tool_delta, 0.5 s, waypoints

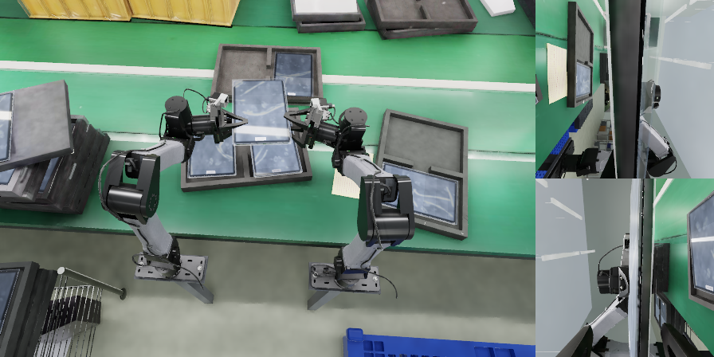R 66 710 560, -95 -1 32, -1 100 -1, 59. L -61 720 566, 100 1 9, 0 -100 4, 9. Camera 963, 1 88 47, 100 -1 0

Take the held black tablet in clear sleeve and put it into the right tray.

R513517535496506506467 L501498499499505499491
